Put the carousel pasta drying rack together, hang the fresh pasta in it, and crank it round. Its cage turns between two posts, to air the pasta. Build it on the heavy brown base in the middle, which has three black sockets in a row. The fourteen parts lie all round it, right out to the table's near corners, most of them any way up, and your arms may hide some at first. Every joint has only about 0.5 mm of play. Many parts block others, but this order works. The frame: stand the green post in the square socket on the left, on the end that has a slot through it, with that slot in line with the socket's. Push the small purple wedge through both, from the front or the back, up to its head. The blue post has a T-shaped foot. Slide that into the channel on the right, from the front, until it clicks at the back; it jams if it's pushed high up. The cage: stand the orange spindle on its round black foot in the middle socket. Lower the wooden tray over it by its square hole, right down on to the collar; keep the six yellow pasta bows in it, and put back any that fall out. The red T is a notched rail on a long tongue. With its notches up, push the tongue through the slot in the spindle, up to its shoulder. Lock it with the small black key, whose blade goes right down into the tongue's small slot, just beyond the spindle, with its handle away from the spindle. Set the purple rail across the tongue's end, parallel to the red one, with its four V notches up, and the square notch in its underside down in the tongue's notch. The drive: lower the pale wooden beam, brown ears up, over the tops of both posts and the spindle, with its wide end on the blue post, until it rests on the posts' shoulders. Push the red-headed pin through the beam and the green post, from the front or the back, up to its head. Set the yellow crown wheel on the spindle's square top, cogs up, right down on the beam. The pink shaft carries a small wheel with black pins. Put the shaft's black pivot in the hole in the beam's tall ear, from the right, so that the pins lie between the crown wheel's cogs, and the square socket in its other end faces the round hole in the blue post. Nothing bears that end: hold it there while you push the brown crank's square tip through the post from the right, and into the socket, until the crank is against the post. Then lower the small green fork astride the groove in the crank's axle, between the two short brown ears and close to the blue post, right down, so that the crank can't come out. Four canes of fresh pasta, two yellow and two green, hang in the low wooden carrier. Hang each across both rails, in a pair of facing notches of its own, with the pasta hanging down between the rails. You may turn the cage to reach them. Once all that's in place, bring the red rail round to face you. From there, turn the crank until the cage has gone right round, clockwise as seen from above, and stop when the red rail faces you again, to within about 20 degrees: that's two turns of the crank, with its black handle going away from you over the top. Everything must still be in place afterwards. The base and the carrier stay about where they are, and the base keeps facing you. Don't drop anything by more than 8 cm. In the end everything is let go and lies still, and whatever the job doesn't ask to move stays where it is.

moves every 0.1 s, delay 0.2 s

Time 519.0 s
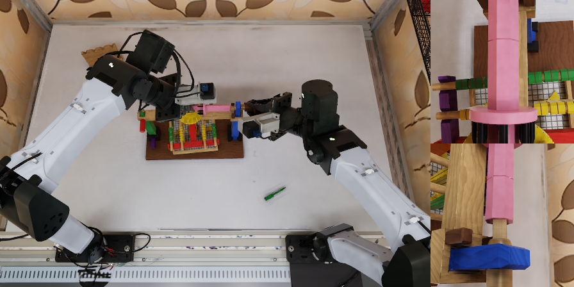C571 R522663331428547552498424565022 L488663330550585513501515401016

R486498494520495502490
R485497494516494502490
R484497494511494501490
R483497493504493501490
R482497493498493501490
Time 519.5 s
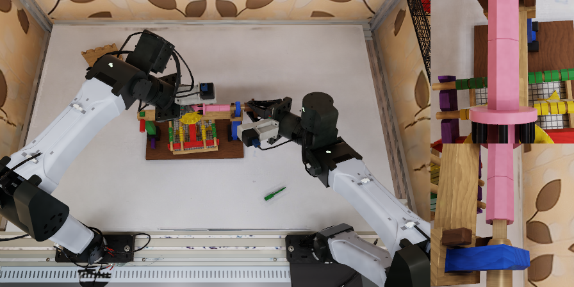C571 R522663331428537559499415552022 L488663330550585513501515401016

R483497493496493502490
R483497494493493502490
R485497494495493503490
R488497494497494503490
R490497494499494503490
